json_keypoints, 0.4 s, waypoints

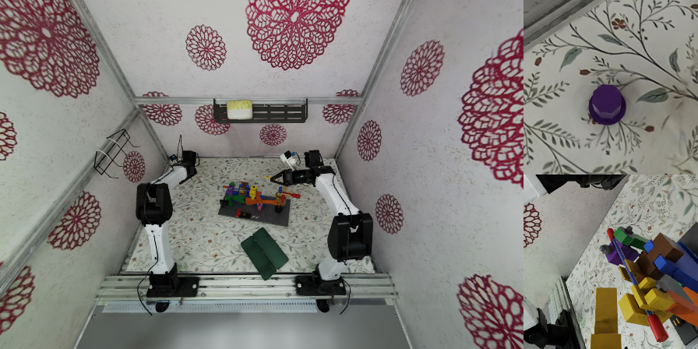R 360 -117 273, 14 93 -33, 53 -35 -77, 14. L 543 384 90, 46 53 -71, 75 -66 0, 53. Camera -118 -61 887, 64 -1 -77, -1 -100 0
{"right": {"points": [343.9, -229.0, 313.1, 351.3, -111.0, 286.3, 369.1, -122.9, 260.3]}, "left": {"points": [487.9, 320.2, 175.1, 570.7, 359.5, 89.5, 515.4, 407.7, 89.6]}}

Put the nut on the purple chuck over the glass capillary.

{"right": {"points": [343.9, -228.7, 313.2, 354.9, -113.2, 281.1, 365.5, -120.2, 265.6]}, "left": {"points": [523.3, 372.1, 113.5, 609.6, 405.4, 28.8, 558.3, 457.8, 28.8]}}
